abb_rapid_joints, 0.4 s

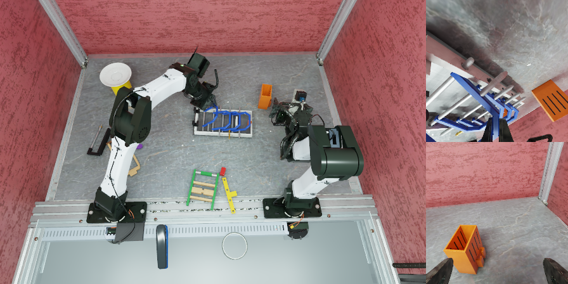R joints -2 88 14 65 2 5, 377 -326 125, 98 -8 -17, -9 -99 -7, 99. L joints -33 132 111 -48 24 -86, 406 -42 72, 4 -52 -85, 74 -55 38, 6. Camera -195 -17 917, 46 -2 -89, -3 -100 0
T_ROB_R: MoveAbsJ [-2.3,88.5,14.3,65.0,1.9,4.9], vmax, fine, tool0;
T_ROB_R: g_MoveTo 98.8;
T_ROB_L: MoveAbsJ [-33.1,131.8,110.8,-47.5,24.4,-86.4], vmax, fine, tool0;
T_ROB_L: g_MoveTo 6.2;

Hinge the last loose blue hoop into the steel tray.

T_ROB_L: MoveAbsJ [-34.7,133.5,114.5,-51.9,19.4,-85.8], vmax, fine, tool0;
T_ROB_L: g_MoveTo 0.0;
